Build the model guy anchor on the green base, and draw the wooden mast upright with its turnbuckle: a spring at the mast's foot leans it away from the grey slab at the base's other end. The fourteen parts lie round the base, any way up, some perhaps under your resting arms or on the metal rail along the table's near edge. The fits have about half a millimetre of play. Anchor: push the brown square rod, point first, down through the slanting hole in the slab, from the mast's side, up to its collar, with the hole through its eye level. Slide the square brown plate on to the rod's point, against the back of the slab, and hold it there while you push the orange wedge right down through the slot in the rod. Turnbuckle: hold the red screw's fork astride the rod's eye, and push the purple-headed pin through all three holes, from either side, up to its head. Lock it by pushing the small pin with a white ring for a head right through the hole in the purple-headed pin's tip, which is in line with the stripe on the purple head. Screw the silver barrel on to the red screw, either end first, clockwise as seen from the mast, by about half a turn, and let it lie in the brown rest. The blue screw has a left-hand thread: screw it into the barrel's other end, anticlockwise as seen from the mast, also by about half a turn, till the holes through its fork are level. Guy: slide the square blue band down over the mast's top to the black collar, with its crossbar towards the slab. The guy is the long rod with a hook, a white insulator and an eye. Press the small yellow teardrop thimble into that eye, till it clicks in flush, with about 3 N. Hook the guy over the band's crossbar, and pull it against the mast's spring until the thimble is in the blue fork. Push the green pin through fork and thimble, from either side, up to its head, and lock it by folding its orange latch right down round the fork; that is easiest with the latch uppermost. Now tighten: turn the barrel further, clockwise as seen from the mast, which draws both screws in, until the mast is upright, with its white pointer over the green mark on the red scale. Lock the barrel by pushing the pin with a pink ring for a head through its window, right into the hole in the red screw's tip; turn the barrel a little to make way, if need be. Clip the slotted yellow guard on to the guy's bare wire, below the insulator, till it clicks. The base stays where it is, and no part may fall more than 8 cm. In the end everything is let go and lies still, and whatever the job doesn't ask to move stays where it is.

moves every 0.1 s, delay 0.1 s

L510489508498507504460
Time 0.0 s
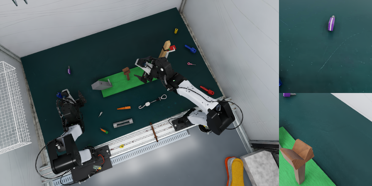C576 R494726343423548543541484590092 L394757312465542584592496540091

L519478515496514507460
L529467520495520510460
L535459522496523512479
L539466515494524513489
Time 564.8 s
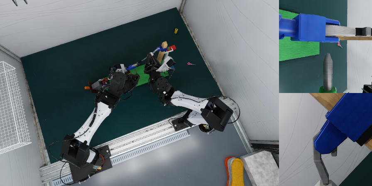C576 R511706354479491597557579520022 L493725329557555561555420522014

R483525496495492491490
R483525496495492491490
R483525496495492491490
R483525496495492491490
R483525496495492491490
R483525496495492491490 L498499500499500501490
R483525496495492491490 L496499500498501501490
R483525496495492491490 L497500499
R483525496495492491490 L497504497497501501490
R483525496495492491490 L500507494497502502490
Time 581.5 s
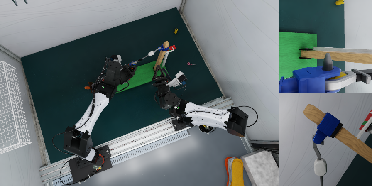C576 R524704335489495599549587510058 L489723341557554562555419520014

R511500498500504502500 L501508494496501501490
R510500498500503502500 L501508494497501501490
R511499497500503502500 L501508494497501501490
R512498497500503503500 L501507494497501501490
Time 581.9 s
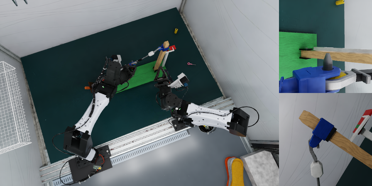C576 R526704333491496600548587508058 L489723341557554562555419520014

R509498498500503502500 L501508494497501501490
R506500500 L501508494496501501490
R503501501 L501508494496501501490
R503500501 L501508494497501501490
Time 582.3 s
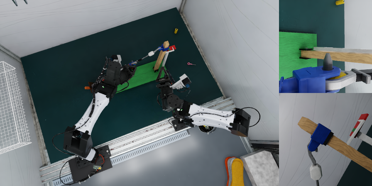C576 R528704333493496600547588507058 L489723341557554562555419520014

R502499501 L501507494497501501490
R502499501 L501508494496501501490
R502499502 L501508494496501501490
R502499502 L501508494497501501490
R502499502 L501508494497501501490
R502499502 L501508494496501501490
R502498502 L501508494497501501490
R502499501 L501508494497501501490
R501498501 L501508494497501501490
R501498501 L501508494496501501490
R502498501 L501508494496501501490
R501498501 L501508494497501501490
R501498501 L501508495497501501490
R501498501 L501508495497501501490
R501498501 L501508494497501501490
R502498501 L501507494497501501490
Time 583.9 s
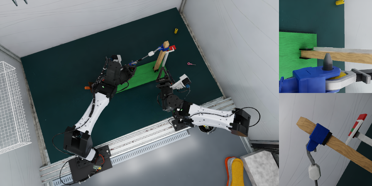C576 R528704332493497600547588506058 L489723341557554562555419520014

R501498501 L501508494497501501490
L501508495497501501490
L501507494497501501490
L501507494497501501490
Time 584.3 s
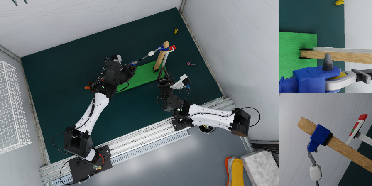C576 R529704332493496600546589507058 L489723341557554562555419520014

L501508495497501501490
L501508494497501501490
L501507494497501501490
L501507494497501501490
L501507494496501501490
